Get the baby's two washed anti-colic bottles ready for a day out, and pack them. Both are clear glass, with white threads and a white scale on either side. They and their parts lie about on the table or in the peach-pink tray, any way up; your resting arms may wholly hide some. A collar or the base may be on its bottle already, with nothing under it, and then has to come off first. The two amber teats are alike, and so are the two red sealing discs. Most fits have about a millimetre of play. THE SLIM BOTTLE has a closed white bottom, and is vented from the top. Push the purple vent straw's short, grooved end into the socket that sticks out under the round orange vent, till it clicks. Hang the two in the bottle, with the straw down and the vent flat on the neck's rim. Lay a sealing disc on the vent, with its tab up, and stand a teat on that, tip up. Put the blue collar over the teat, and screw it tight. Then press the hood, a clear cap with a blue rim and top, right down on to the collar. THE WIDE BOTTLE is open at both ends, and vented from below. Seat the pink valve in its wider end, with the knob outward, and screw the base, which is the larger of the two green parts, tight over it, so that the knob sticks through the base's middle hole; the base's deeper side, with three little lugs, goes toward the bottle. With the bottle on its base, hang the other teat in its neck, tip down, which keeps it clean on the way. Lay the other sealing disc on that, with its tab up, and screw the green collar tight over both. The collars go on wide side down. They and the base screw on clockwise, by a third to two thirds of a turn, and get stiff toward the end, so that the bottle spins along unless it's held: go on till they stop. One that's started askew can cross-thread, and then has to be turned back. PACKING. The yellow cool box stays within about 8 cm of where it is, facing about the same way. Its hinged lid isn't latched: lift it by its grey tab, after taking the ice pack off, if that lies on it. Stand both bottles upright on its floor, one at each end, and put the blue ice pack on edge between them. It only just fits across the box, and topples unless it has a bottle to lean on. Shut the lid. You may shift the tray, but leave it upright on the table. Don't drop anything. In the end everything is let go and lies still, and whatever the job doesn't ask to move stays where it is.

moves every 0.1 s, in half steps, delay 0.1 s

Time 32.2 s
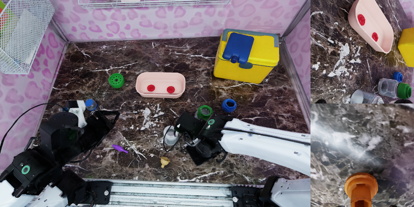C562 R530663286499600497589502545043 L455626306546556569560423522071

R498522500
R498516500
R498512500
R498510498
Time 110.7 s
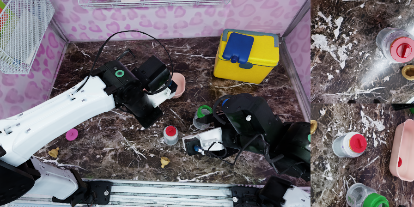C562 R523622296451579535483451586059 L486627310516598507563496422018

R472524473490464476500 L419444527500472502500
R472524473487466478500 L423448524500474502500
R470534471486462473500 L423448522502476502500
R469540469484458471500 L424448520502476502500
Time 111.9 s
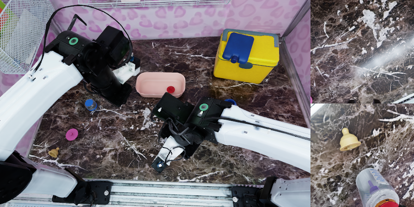C562 R502641291477597502426481564059 L465617320510599508582497442018

R499534467486470475500 L494480497
R497536469486472475500 L494486499
R505532470485478477500 L496494499
R511528471487480480500
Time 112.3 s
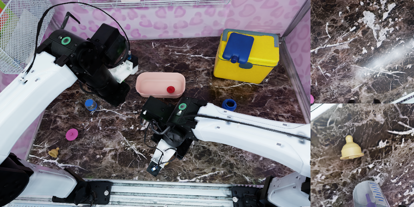C562 R498646290485599497417489555059 L464614320511599510581497442018

R512524474487482480500
R510524473489482480500
R512526474487484480500
R517522472489486480500
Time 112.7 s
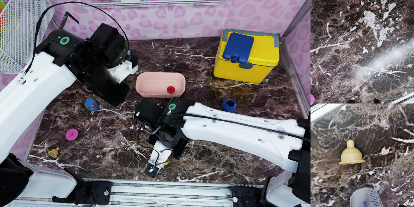C562 R496649289489599495413493550059 L464614320511599510581497442018

R518520475489486480500
R516520474489486480500
R520518477489488482500
R524516478491492482500
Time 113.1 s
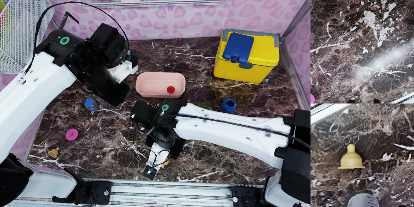C562 R494650289492599493411496546059 L464614320511599510581497442018

R526512478490494484500
R526512480492494485500
R526512480492494485500
R524512479492494485500
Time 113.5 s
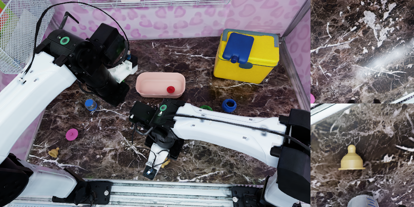C562 R494651288493599493411497545059 L464614320511599510581497442018

R521510481492496487500
R516506486493498491500
R511502492497498495500
R507500497
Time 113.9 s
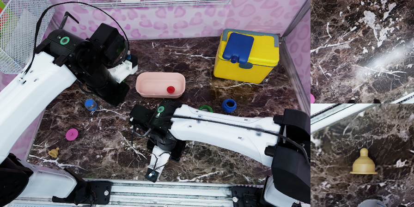C562 R497652286499599490410504543059 L464614320511599510581497442018

hold
hold
hold
R496518497500504500500
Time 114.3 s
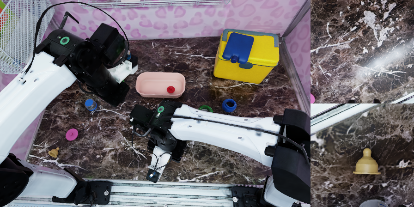C562 R497652286500599489410504542059 L464614320511599510581497442018

R493536495
R491548494
R489556494500506500500
R488548498502506502500
R488540500501506504500
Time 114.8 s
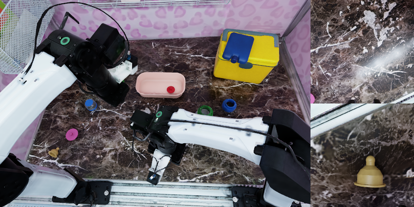C562 R497658285502599488410506542059 L464614319511599510581497442018

R488534500503506505500
R488532500501504504500
R490528500
R492528501
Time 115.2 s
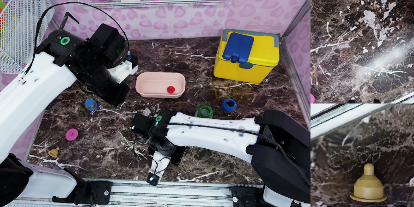C562 R497662285501599489410505543059 L464614319511599510581497442018

R494528499
R496526497
R494524497
R494522497
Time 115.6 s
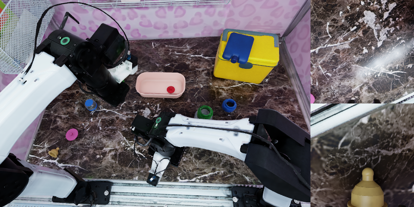C562 R496665285500599489410505543059 L464614320511599510581497442018

R494518497
R496516497
R496512497
R498512498
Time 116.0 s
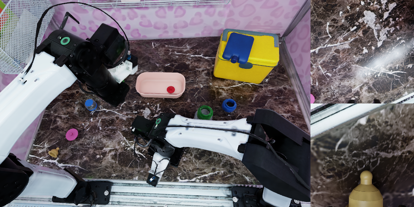C562 R496666285500599489410504543059 L464614320511599510581497442018

R498512498
R498512498
R498510498
R498506498
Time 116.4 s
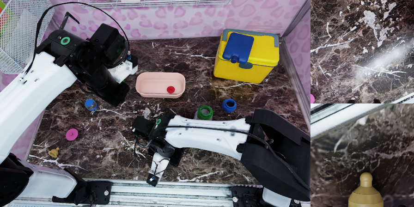C562 R496667285500599489410505544059 L464614320511599510581497442018

hold
hold
R498500498500500500472
R500500498500500500472
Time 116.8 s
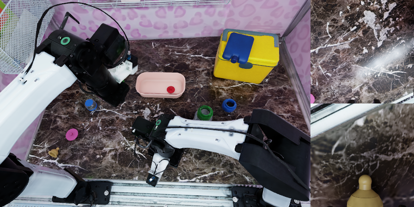C562 R496667285499599490410504544053 L464614320511599510581497442018

R500500498500500500485
R500500498500500500495
R500500498500500500495
R500500500500500500495
R500500500500500500505
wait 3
R507472497 L504496501501490492534
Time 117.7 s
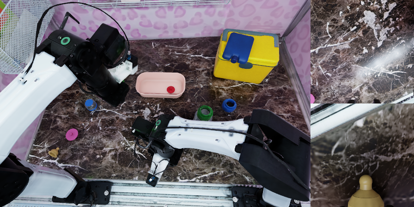C562 R496667284499599490411504545036 L464614320511599510581497442018

R512446498 L506492499501480484534
R527422494 L506488499502474476517
R538398492 L509480497502470472500
R537398496 L511474496504474472500
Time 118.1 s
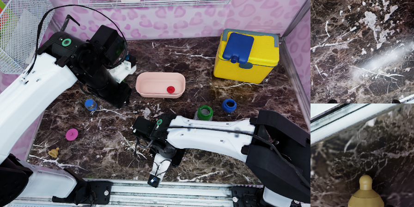C562 R498663283501599489411506544036 L463616320513599510585494448051

R550406494 L515470496507474471500
R560416490 L513474496505474470500
R571418487 L512474498505474470500
R558438489 L512476498504480474500
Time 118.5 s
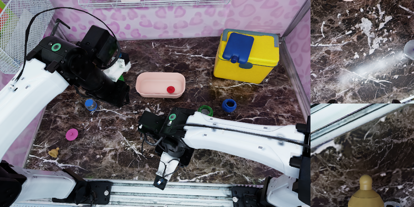C562 R504650282498599490411503545036 L464614320521597514590486459051

R565444484 L514476498504480474500
R572448481 L512476498504478472500
R585440475 L512474498505474470500
R568446481 L511474498506480475500
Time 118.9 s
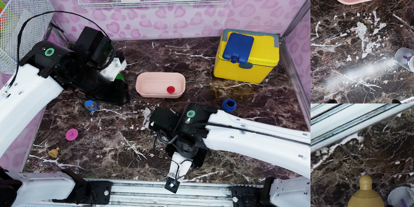C562 R512643279498599490411503545036 L464614319528595517592478469051

R569450477 L514476500506480475500
R575456474 L514480500506478475500
R588452470 L512482500504476472500
R571458475 L512478502506480475500
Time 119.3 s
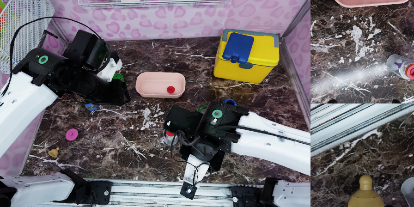C562 R521636276498599490411503545036 L465613319533592521593471478051

R567458472496500499500 L514480504507476469500
R566460470492502501500 L515484505508470465500
R536462477485506508500 L516492503506464461500
R502464486479508515500 L519492505509462457500
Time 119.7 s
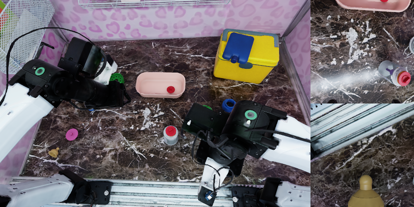C562 R529630273496599489412502547036 L465615318539588526592462490051

R461474504476510521500 L521490509511464459500
R430476519475510526500 L522486514510466461500
R419478525479510529500 L522482516512470463500
R411478534480510533500 L522482516512472465500
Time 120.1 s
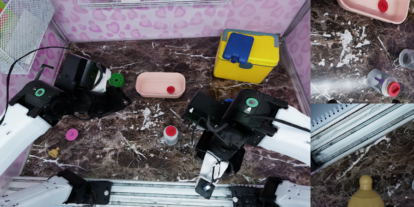C562 R525628274489597477415503553036 L465619317545582535586450506051

R408478540482512536500 L520482513511474467500
R408476546482512536500 L518482511511476469500
R409478550482512538500 L518480511511480471500
R408476554482514538500 L515480510510480473500
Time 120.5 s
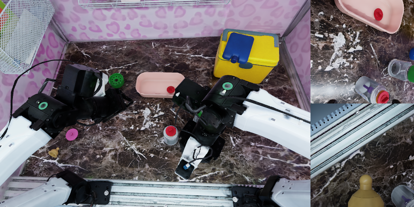C562 R513629279476592468418499558036 L466621317549576542578440517051

R414476555482514538500 L514478512512482478500
R413476559483514540500 L512476512511486482500
R417476564481514540500 L510476512511488484500
R421476564483514540500 L506476511510490485500
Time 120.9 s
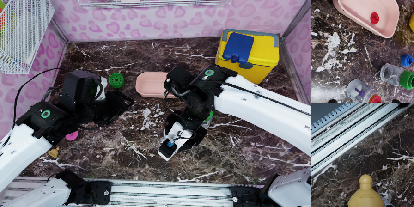C562 R501630287462584461423494564036 L467622317551572546572434522051

R424476571483512540500 L505476509510494489500
R427478573483512542500 L505476507511496492500
R432476572483512540500 L507476507511498494500
R437480577483512542500 L505476505509498493500
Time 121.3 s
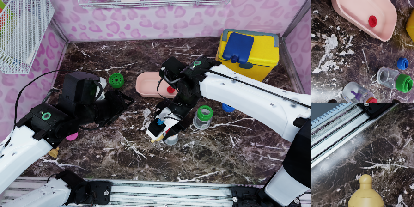C562 R491631297447573456429490570036 L467622318552570549570432524051

R441478580483510542500 L503480505507500495500
R447478579485510542500 L501486504505500497500
R452480583485510542500 L502492502
R461482579485508542500 L502494500
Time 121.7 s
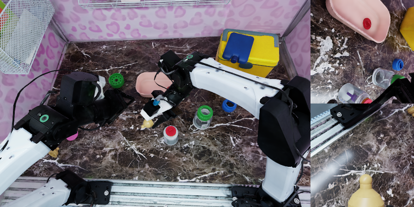C562 R484633308434559454435487575036 L467620318553568551568430522051

R465480577487508541500 L502494500
R475478557491506533500
R480476547493504529500
R483474544496504528500
